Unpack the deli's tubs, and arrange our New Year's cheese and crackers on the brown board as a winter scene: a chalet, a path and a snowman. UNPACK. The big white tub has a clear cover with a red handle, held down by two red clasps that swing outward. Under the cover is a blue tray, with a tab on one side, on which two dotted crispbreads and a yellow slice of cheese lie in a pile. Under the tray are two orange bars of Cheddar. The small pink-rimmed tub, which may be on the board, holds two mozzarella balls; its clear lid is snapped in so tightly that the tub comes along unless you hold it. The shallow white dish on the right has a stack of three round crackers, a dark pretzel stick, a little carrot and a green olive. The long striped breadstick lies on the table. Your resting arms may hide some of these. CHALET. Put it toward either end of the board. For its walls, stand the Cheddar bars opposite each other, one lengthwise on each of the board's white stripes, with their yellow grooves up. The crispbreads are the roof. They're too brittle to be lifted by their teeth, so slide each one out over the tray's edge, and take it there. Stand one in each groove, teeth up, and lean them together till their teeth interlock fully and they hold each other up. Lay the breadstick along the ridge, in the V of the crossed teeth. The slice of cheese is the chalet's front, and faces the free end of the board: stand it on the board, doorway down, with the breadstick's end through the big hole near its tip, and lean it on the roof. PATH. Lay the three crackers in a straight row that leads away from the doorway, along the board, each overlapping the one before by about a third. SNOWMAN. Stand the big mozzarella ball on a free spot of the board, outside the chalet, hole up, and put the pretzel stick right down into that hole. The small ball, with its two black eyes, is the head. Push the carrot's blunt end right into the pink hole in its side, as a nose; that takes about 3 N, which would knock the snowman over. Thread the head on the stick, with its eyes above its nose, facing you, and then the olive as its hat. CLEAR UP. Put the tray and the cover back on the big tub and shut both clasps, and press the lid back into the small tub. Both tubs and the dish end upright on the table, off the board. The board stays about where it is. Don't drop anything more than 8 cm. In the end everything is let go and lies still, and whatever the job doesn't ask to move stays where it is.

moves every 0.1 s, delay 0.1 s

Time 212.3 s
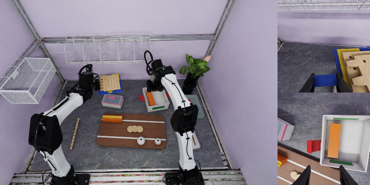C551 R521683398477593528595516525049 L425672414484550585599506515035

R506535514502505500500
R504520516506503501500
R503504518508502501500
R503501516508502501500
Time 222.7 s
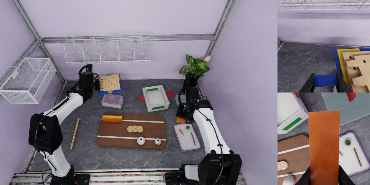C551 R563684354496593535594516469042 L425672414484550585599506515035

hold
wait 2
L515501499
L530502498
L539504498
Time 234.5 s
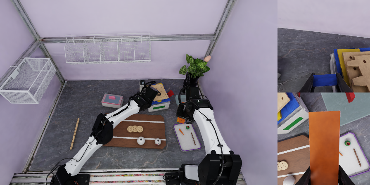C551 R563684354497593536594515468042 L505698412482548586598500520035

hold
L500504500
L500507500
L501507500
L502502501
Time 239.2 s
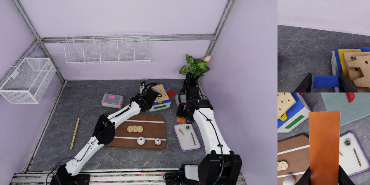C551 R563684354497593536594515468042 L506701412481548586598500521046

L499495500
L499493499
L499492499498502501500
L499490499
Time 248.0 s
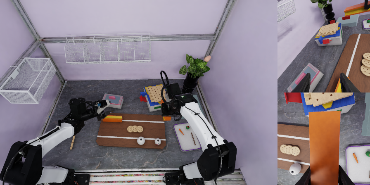C551 R539681357485594532599513509042 L462676367575527560547541422050

R464495504500481500490 L502501497517508505500
R463496503499479500490 L502501498519509506500
R468496502499482500490 L501504499515507505500
R463496502499480500490 L502506499516507506500
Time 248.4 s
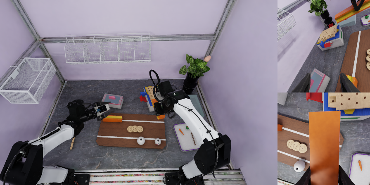C551 R528680359481594529596512527042 L463674366579520558538557428050

R462496501499479500490 L502506498518508506500
R467496501499482500490 L501507498514506505500
R463497501499480500490 L501508498516506505500
R462497500499478500490 L501506498518507506500
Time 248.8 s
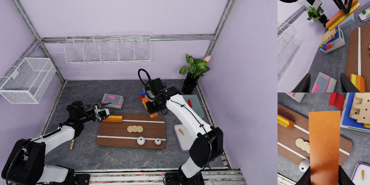C551 R518679360476594526589511543042 L463674364582515555530571436050

R468497500499482500490 L501507499514506505500
R464498499499480500490 L501507499516506505500
R462499499499478500490 L501507498518507506500
R467499499498481500490 L501508498514505505500
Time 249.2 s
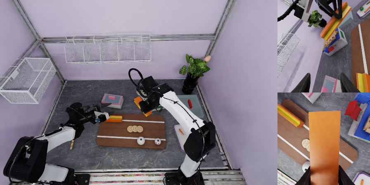C551 R508678362473594522581509558042 L463674363585509552523583449050

R463503498498479500490 L501508498516505505500
R462506497498478500490 L501507497518506506500
R468506497498481500490 L501508499514505505500
R479506495498487501490 L501508498516505505500
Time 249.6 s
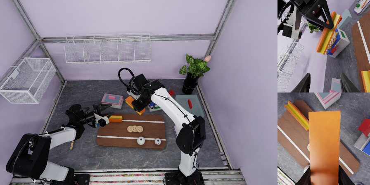C551 R497678363470594518568508572042 L464675362587504548516592463050

R491504493497492500490 L501508497518505506500
R496501495498495501490 L501510497521506507500
R496501495497496501490 L501510497523506507500
R496500496498497501490 L505509499522506507500
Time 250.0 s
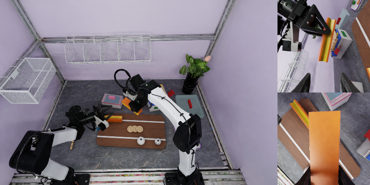C551 R494679363469594516563508577042 L464675360590500544509598483050

R496500496498497501490 L508509499521505506500
R496501497498498501490 L517507504514504504500
R497502498 L524506508508502503500
R498502498 L527504511503501501500
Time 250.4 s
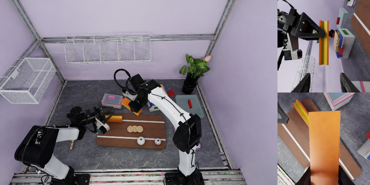C551 R493678362468594514562509578042 L467676360592496538503600502050

R499501499 L519501514
L514503516499497500500
L512505515498496500500
L513506514497497501500
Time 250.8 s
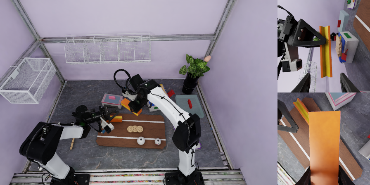C551 R493679362468594513561510578042 L473675361593495535503600507050

L512507513497497501500
L511507514496497501500
L510509513495497501500
L511510513495497501500
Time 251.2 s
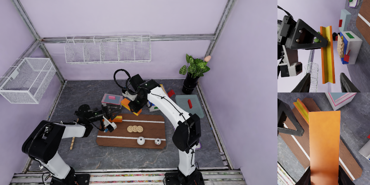C551 R493679362468594513561510578042 L476674362593494535503600509050

L509510512494497501500
L507510511494497501500
L504511510494497501500
L503511510494497501500
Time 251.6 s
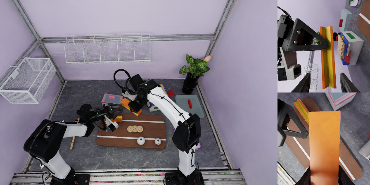C551 R493679362468594513561510578042 L478674363593494536503600509050

L503511509494498501500
L503511509495498501500
L503509507495498501500
L502506504496499500500
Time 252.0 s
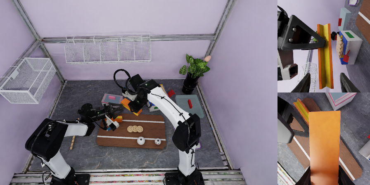C551 R493679362468594513561510578042 L479676364593495537502600507050

L501502502
hold
hold
hold
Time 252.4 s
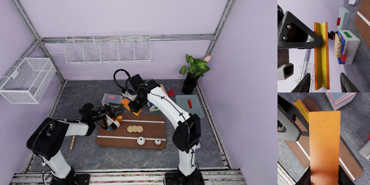C551 R493679362468594513561510578042 L479677365593497538502600504050

hold
L506504499498500501500
L511508498494500503500
L515506501495500502500
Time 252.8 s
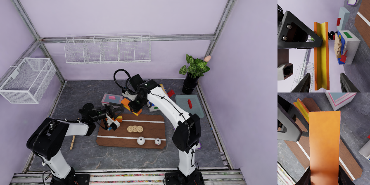C551 R493679362468594513561510578042 L480678365593497538502600503050

L515502504497499502500
L510500506
L508500506
L507502505
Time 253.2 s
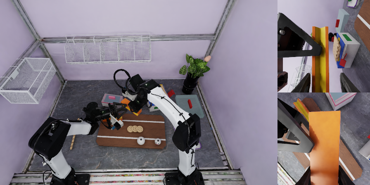C551 R493679362468594513561510578042 L484678366593499537501600500050

L508502504
L506502503
L504497503501500500500
L502493504502500499500
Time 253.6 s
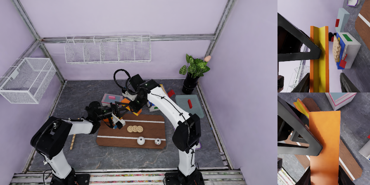C551 R493679362468594513561510578042 L487678367592500538500600499050

L502494503
L501497502
hold
hold
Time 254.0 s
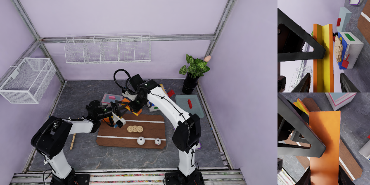C551 R493679362468594513561510578042 L487677368592499538501600500050

L500498500501500500460
L500498499502500500460
L500498499501500500468
L499501499500500500472
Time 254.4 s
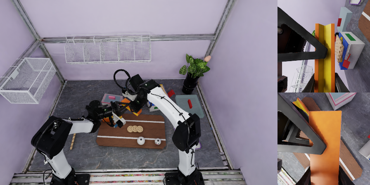C551 R493679362468594512561510578041 L487676368593498538501600501028

L499501499500500500472
L499501499500500500472
hold
hold
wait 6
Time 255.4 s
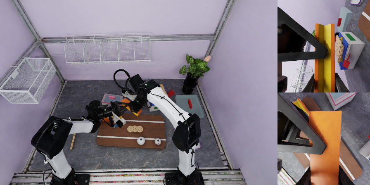C551 R493679362468594512561510578041 L487676368592498538501600501028

R500499500500500500519
R500500500500500500519
R500499500500500501518
R501501499 L501497501
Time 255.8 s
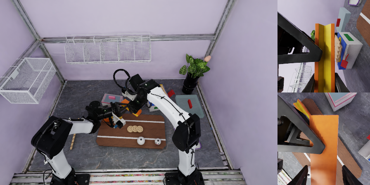C551 R493678362468594514561510579058 L487678368592500538501600499028

R502502497 L501493502
R502503497 L501493502
R502503497 L501494502
R503503497 L501494502
R506488495 L501494502
R510474493 L501494502
R510467493 L501494502
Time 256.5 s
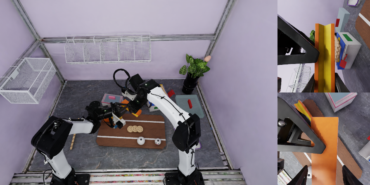C551 R493677362467594513561510579059 L487678368592500538500600499028

R514461496 L500495502
R520465496498500497500 L500497501
R519478496496500496500
R524496506495500495500
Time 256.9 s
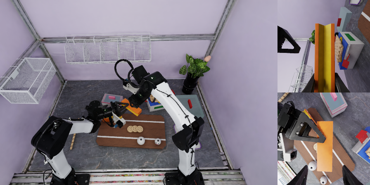C551 R495661362464591518561509578059 L487676368592498538501600501028

R530511514493500494500
R533515524494500495500
R531520529497503496492 L496502497495499502490
R526523528499505498492 L492504494491497504490
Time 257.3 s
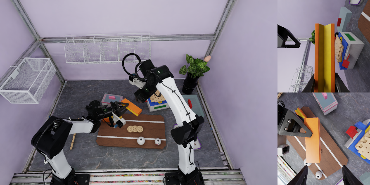C551 R504660368467593518564509576058 L487677368592499538501600501028

R523527528501507499495 L489506491486496505490
R514520523502505500500 L490502490489497504490
R514515527506508501500 L489505488487497504490
R515511530510510502500 L487511488483496505490
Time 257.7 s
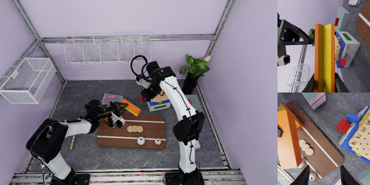C551 R512669375470594517570510571052 L486676367591504540498600495028

R520517534510514501500 L484514486480495506490
R518511530509512501500 L486511488483495504490
R519507535510514501500 L485511488482495505490
R521506537511515501500 L484514486480495505490
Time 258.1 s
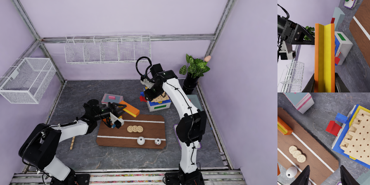C551 R517676382471593523576508564052 L484677365590512542495598483028

R524509538511517500500 L482515485479495506490
R528511541511519500500 L481513484479494506490
R528510543511520501500 L481514482478494507490
R527510542511519501500 L482515482478494506490
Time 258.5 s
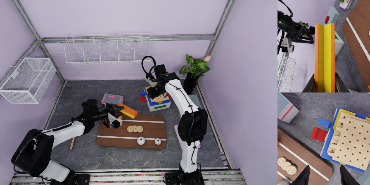C551 R523680391474590534585505553052 L480679362587523544491594468028

R527514543510519501500 L482513482477494506490
R527519544509519501500 L482512483477494506490
R525522542508518501500 L483509484479494506490
R517527544506515500500 L482506483478493506490
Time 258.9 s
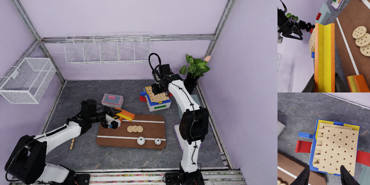C551 R530682402478586547592503539052 L475683359582537543487586451028

R509529546504511499500 L480507480476493507490
R501527547503508499500 L478508478473492508490
R497520548503506499500 L476509475472491509490
R499510534503504499500 L476511473471491509490
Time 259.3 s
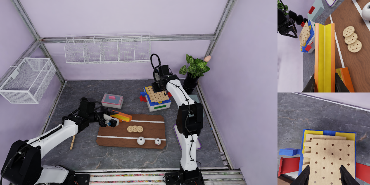C551 R531690414481585550595504531052 L471685356576550541486574434028

R502504520503503498500 L475512470470491509490
R504504507501503498500 L475512470470491510490
R504504505500503498500 L475512469470492510490
R505504505500503498500 L475512468470492510490
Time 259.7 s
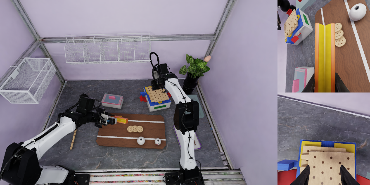C551 R530691419481583552595503530052 L465687352569564534486558420028

R505504505500503498500 L475514466469492510490
R504505505500503498500 L475517465467491511490
R502506503 L475517464466491511490
R501506502 L476518464468492510490
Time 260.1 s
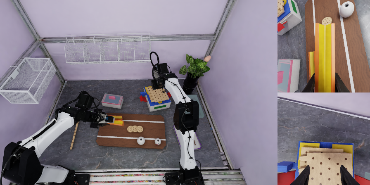C551 R531691420483583553596502528052 L458689347559578523489535407028

R501503501 L476519464469492510490
L482528468475494507490
R500498501 L487532474481496505490
R499498500 L492528478486498502490
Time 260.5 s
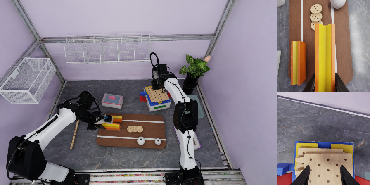C551 R532693420484584552596501527052 L453695342551586510493515401028

L494528480489498501490
L496525483491499500490
L497524485492499500490
L497519485492499500490
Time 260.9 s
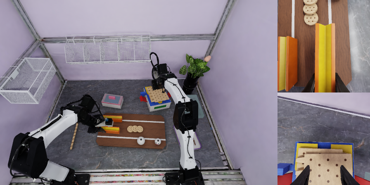C551 R532692420484584552596501527052 L452701340549587507494511401028

L497517485492499500490
L497515484492499500490
L496516483492499500490
L496517482491499500490
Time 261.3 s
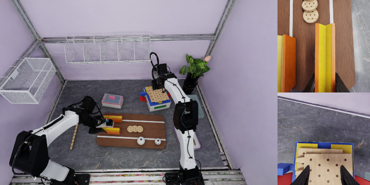C551 R532692420484584552596501527052 L452705341549587507494512401028

L496516482491499500490
L496516483491499500490
L496513483491499500490
L496511482491499500490
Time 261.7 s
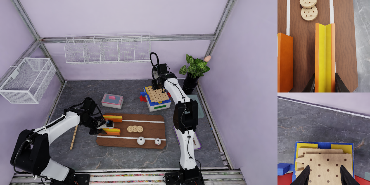C551 R532692420484584552596501527052 L452708341549587507494512401028

L496508482491499500490
L496508481491499500490
L496508481491499500490
L496508480491499500490
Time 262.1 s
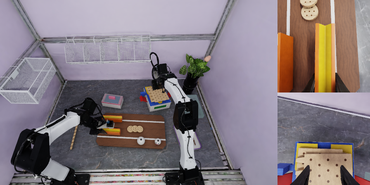C551 R532692420484584552596501527052 L452708341549587508494512401028

L496506483492499500490
L498502487494500499490
L500499492496500499490
L502498495497500498490
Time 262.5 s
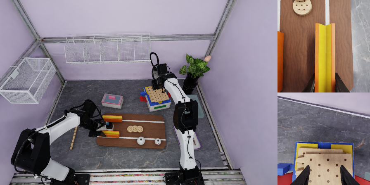C551 R532692420484584552596501527052 L451711338548588503495507400028

L502498497
L502498498
L501499500
hold
